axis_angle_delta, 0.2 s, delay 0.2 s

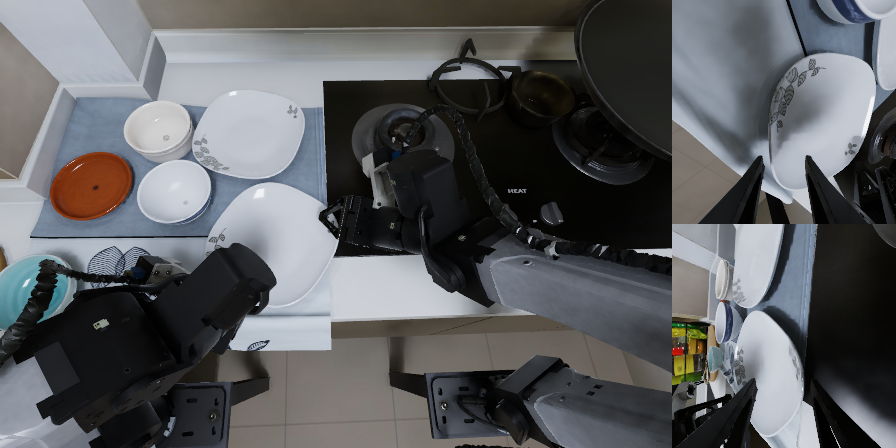R 272 -22 61, 40 65 -64, 8 -72 -68, 56. L 166 129 58, 44 -5 -89, 78 -46 42, 44. Camera 61 -1 543, 39 -3 -92, -4 -100 2

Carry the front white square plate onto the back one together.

right position: -0.1 0.5 -3.2; rotation: -0.18 -0.08 -0.98 1.0; gripper: 3.7
left position: 0.1 -0.2 -2.9; rotation: -0.76 -0.53 0.38 0.9; gripper: 3.8
